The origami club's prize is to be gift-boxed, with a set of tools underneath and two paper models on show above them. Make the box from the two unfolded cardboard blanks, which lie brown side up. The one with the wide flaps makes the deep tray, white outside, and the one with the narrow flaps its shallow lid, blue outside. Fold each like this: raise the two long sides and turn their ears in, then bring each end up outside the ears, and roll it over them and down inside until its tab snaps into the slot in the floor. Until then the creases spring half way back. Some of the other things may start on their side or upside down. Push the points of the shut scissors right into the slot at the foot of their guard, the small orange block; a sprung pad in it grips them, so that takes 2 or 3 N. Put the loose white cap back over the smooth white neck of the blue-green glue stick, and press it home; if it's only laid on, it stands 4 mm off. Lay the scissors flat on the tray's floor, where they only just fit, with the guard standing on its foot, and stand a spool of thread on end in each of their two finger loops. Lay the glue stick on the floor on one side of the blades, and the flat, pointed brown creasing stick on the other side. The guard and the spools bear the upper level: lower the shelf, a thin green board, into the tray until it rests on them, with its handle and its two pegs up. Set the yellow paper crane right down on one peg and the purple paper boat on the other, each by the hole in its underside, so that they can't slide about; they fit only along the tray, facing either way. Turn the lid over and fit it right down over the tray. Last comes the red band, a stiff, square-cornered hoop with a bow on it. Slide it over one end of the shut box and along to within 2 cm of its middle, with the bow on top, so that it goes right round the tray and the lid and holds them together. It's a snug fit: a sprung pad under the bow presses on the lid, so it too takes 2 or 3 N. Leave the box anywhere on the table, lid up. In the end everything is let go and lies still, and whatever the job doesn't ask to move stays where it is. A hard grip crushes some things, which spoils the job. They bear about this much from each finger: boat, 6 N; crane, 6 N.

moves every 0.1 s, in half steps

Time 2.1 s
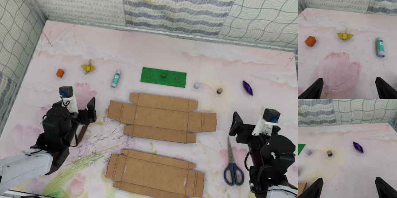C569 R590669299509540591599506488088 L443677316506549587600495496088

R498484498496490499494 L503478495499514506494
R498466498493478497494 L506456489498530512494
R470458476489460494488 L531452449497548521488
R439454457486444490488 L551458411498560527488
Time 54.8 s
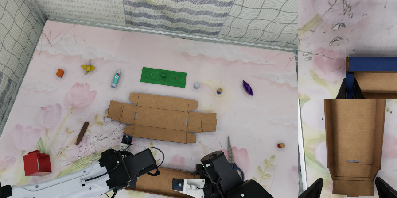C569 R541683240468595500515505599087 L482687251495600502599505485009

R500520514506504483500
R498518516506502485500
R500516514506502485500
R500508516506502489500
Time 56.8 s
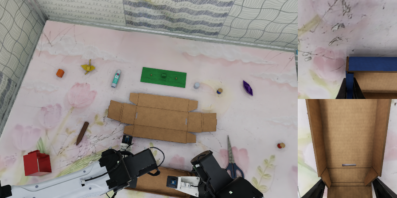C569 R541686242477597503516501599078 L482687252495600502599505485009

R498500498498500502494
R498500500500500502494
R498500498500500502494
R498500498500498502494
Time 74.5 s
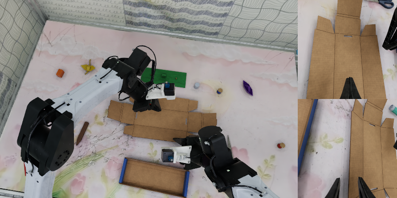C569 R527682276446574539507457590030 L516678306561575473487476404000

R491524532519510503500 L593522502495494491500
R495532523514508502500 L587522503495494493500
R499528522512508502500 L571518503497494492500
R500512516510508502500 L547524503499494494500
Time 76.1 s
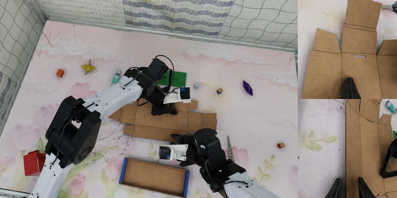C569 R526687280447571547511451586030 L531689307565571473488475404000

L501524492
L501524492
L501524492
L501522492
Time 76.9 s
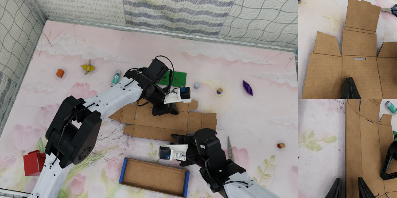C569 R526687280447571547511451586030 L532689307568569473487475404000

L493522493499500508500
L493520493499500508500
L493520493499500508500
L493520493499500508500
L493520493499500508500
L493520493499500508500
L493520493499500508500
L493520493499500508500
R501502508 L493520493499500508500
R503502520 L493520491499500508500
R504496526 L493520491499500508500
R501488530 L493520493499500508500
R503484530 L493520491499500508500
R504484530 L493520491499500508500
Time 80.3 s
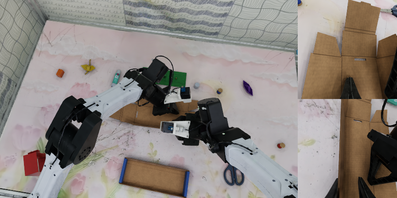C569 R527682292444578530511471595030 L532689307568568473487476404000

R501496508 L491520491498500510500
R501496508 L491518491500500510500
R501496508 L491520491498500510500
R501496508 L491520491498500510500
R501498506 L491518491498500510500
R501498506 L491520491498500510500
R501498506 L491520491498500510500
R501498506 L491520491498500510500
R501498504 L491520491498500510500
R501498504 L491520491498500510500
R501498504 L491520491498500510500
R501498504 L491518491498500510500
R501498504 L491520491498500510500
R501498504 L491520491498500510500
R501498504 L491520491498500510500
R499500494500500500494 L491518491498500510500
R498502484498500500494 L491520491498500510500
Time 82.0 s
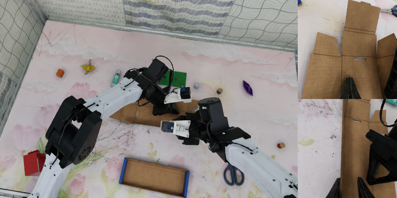C569 R527682292444577530511471595026 L532689307568568474487476404000

R496506472496500501488 L491520491498500510500
R494508462492500501488 L491518491498500510500
R495506464492500501489 L491490495498500510500
R495502468492500501492 L490460498498500510500
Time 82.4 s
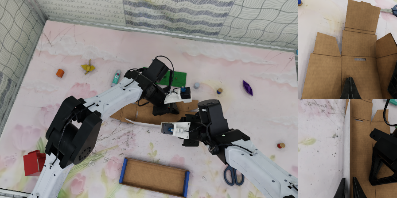C569 R527683291444577530511470595009 L532689307567569474487476404000

R496502472492500499493 L490444500498500510500
R496502472492500501495 L463438510497500507500
R495502466490500501500 L442430521500500502500
R494504462486498502500 L441426527
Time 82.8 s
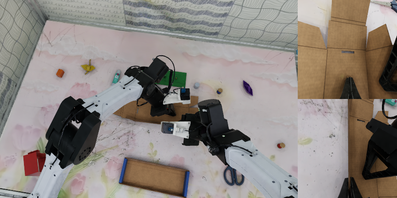C569 R528682292445577533512468594003 L528689306562573470489471405000

R497506464486500502500 L424422536508502497500
R497508470486500500504 L421418536509502495500
R498512472488498500500 L424416532511504492500
R497512478490498500500 L447416522511506490500
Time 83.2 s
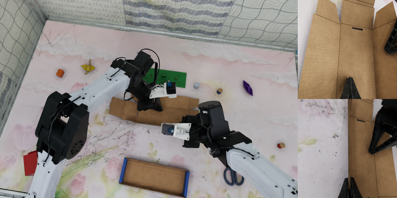C569 R528682290445578531513471595003 L515688310559575470492469405000

R498510484492498501500 L456418519513506490500
R498506488 L462420518513506490500
R499504492 L466420517513506490500
R497502496 L470420519512504488500
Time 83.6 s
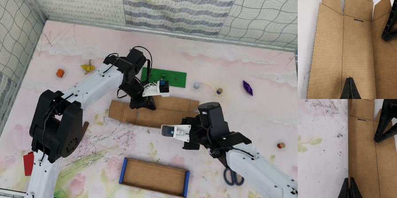C569 R528683288445578529512473596003 L509686311557576469490468406000

L471420521512502488500
L475420522512502488500
L479422519512502488500
L483424519512502488500
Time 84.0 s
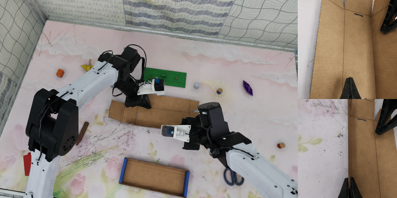C569 R528683288445578529512474596003 L505686312557576468490468406000

L483422519514502488500
L485422519514502488500
L489422518514502488500
L494424517512502488500
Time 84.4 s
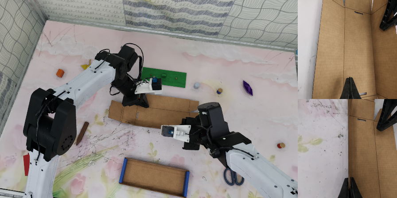C569 R527683288445578529512474596003 L504685312557576469490469406000

L496428515512502488500
L498428516512500488500
L501428518512500486500
L503432518512500488500
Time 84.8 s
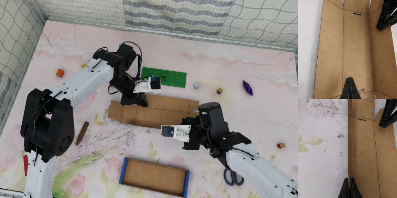C569 R527683288445578528512474596003 L503681313557576470489471405000

L504446516510500488500
L507470507505500491500
L506492497
L504504497
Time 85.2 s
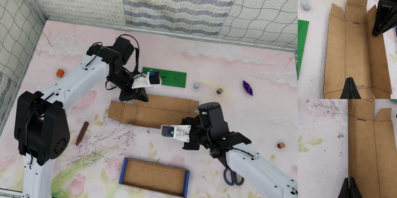C569 R527683288445578528512474596003 L503675315560575473488475404000

L502506498
L502508498
L500508498
L500508498
L500508500
L500508498
L500508500
L500508498
R498500500 L473512484486502502540
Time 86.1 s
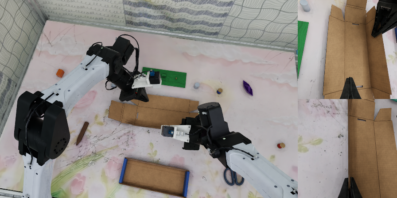C569 R527683288444578528512474596003 L503675314561575473488475404008

R495500497498500500500 L447514470474502504540
R495500497 L449514469474502504540
R486500486490500501500 L437518461469504507540
R478502477482502501500 L440522450465506507540
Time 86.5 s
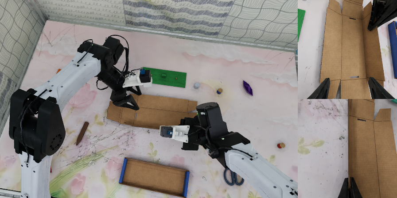C569 R526683287444578528511474596003 L496675313561573468490468406066

R478502477480504501500 L450522451468508505521
R477506467474506502500 L468516460476506504506
R478508465472506502500 L482510472484506502500
R478508461470506503500 L493508479488504502500
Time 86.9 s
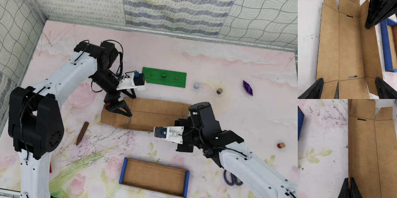C569 R521682284443579520511483598003 L490676309559570460488459410087

R487508470476506502500 L495508483490504501500
R492508471478506499500 L498510484490502501500
R492508475480506499500 L498510486492502501500
R490508475480506499500 L498508488492502501500
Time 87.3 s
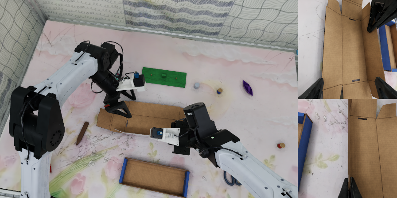C569 R518682281442580516512489599003 L490676308558570458487457411087

R490508475480506501500 L497506492
R492506477482506501500 L499502494
R492506477482506501500
R493506479484504498500
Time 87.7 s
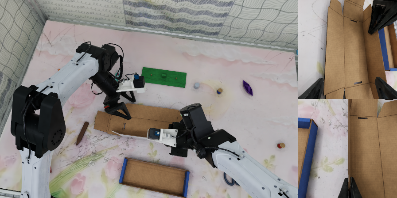C569 R516682279441580511512495599003 L490678306558569455487454412087

R497506482486504498500
R502506486488504498500 L501498504
R504506489490504500500
R504506489492504499500
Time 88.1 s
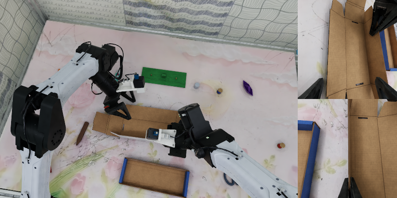C569 R515682278441580509513497599003 L490678306558568455487454412087

R506506489491504497500
R507508491491504497500
R507508491491504497500
R505506493496502499500
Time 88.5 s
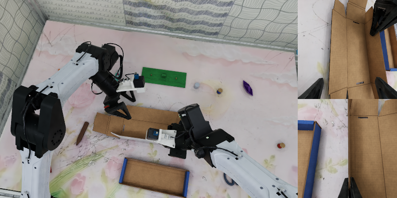C569 R515682277442581508514500599003 L490677307558569456487454412087

R504504497
R504502499
R504502497
R502502498
R502502500
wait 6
R502504498 L500514498
R502504500498500500500 L501528496500498500500
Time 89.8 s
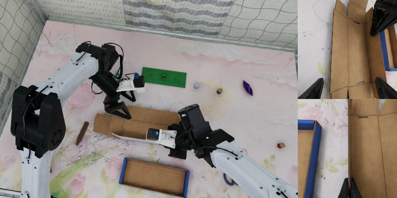C569 R515683276442581507514501599003 L490677307558569456487454412087

L501542494
R498502502496500501500 L501552492
L501540492
R496502503494498501500 L500528490
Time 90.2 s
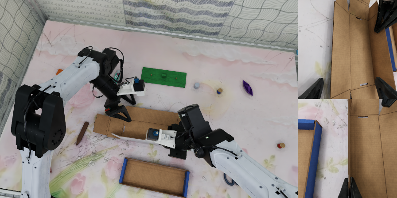C569 R515683276442581507514502599003 L490682306558569456487454412087

R498500502494500501500 L499518480
R498502502494500501500 L498508472
L498490472
R500502502 L496482472505496503500
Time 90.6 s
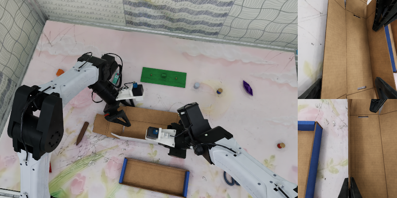C569 R515683277442581505514504599003 L489685302559567455487453413087

R500502502496500501500 L498474474509498503500
R501502504 L498466476510498502500
R503502508 L499464470514500502500
R503502510 L499468466518500501500
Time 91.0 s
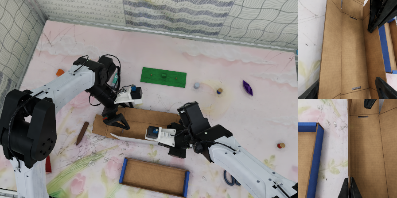C569 R515683276441580502513507599003 L489682299560568458488456411087

R503502510 L498474462518500501500
R503502510 L497482466515500504500
R504500512 L498488474513500504500
R504500512 L497494482509500505500
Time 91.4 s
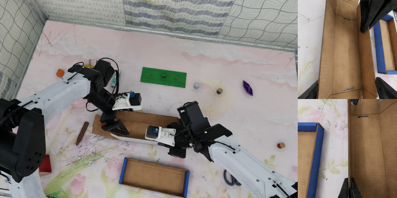C569 R515683276441580501513508599003 L488679294561570463487462408087

R504500512 L497494482507498503500
R504500514 L497492478507498503500
R504500514 L496490474507500503500
R504500514 L496488474507500503500
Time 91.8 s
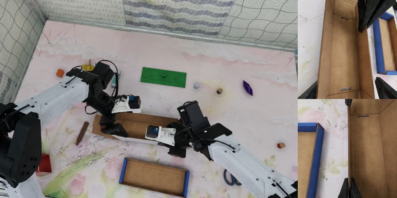C569 R515683276440580501513509599003 L488679292561571465487465407087

R504500514 L497490480505500505500
R504500512 L497492480
R504500512 L497494482
R504500512 L497494482
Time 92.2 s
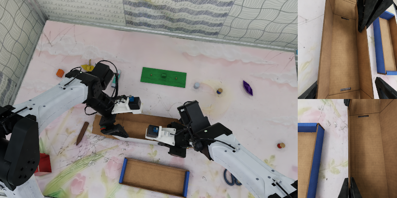C569 R515683276440580500513509599003 L488679292561572466487466407087

R502500512 L497494482
R502500512 L497494482
R502500512 L496494484
R504500512 L496496486
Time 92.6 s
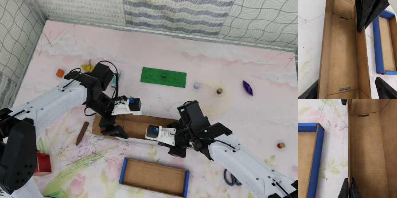C569 R515683276440580500513509599003 L488678291560573467487468406087

R501500510 L497500490
R501500510 L497500490
R504500512 L497502492
R504500512 L497502492
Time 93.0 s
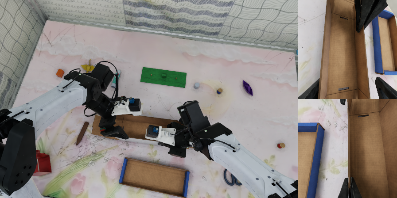C569 R515683276440580500513509599003 L488678291560573467488468406087

R501500510 L497500494
R501500510 L499500494
R504500512 L499500494
R503500510 L499500496
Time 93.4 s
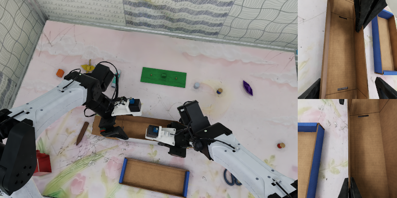C569 R515683276440580500512509599003 L488678290560573466488467406087

R503500510
R501500510 L498506498514500498494
R501500510 L498514498530498496494
R503500510 L500518502544498493500
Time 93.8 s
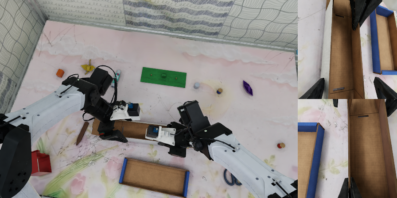C569 R514683276440580500512508599003 L487679287560574470487471405083

R503500510 L504520516553498492500
R503500508 L506522529551496492500
R503500506506502499500 L509526533547496493500
R502500500508502499500 L508530539534496497500
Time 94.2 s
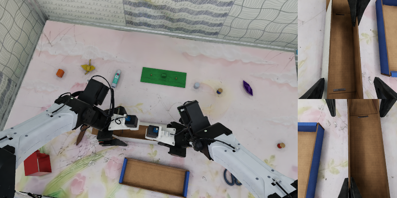C569 R514683277440580501512508599003 L487681286562577486487492401082

R501502494510500499500 L508532541524496496500
R501502494510500499500 L508532537516498498500
R501502492508500497500 L507536533512498498500
R500502490506500497500 L504540528510498499500
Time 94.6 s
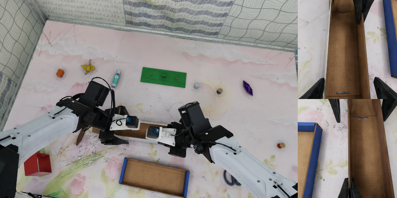C569 R515683277439579504513504599003 L488684289563577490487498401082

R500502488 L503534522508498501500
R500502488 L501534518506498501500
R500502488 L500536516
R500502486 L500540514
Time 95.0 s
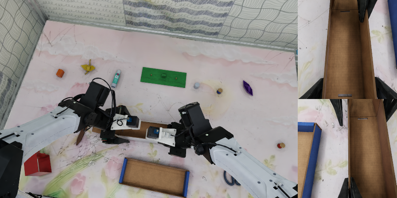C569 R514683278439579506513503599003 L488686290564577492487500401082

R500502486501498496500 L498540512
R500502486 L497536509
R500502484 L497532507
R502502484 L497528505
